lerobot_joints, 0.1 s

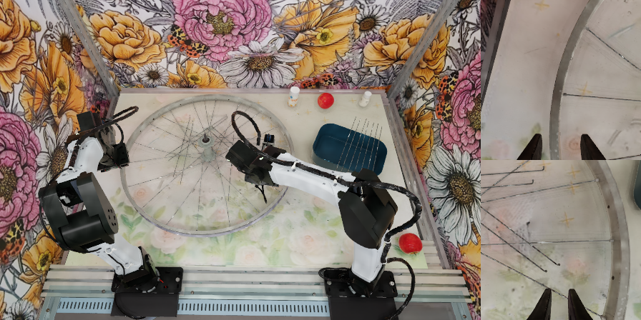R joints 51 110 84 -51 28 59, 312 -38 106, 48 -15 -86, -19 -98 6, 17. L joints 22 96 68 -44 3 4, 345 437 103, 32 8 -95, 29 -96 2, 36. Camera -124 29 928, 51 1 -86, 2 -100 -1
{"right_j1.pos": 51.5, "right_j2.pos": 109.7, "right_j3.pos": 83.5, "right_j4.pos": -51.5, "right_j5.pos": 27.7, "right_j6.pos": 58.9, "right_grip.pos": 19, "left_j1.pos": 21.7, "left_j2.pos": 95.7, "left_j3.pos": 68.2, "left_j4.pos": -43.8, "left_j5.pos": 2.6, "left_j6.pos": 4.4, "left_grip.pos": 39}

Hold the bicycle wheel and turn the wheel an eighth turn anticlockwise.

{"right_j1.pos": 47.0, "right_j2.pos": 103.4, "right_j3.pos": 77.7, "right_j4.pos": -47.6, "right_j5.pos": 27.8, "right_j6.pos": 55.8, "right_grip.pos": 19, "left_j1.pos": 22.3, "left_j2.pos": 101.7, "left_j3.pos": 74.5, "left_j4.pos": -45.9, "left_j5.pos": 3.6, "left_j6.pos": 11.4, "left_grip.pos": 40}
